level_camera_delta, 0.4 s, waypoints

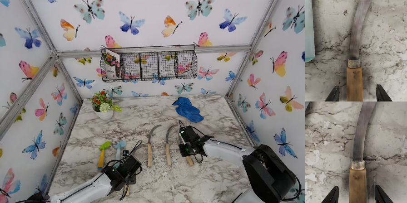R 175 808 372, -10 93 36, 96 0 28, 48. L -137 805 238, 1 93 38, 100 -2 2, 47. Camera 831, -1 73 68, 100 1 0

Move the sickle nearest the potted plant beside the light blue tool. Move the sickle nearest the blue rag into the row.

R501509498499501500501 L496511498500498502501
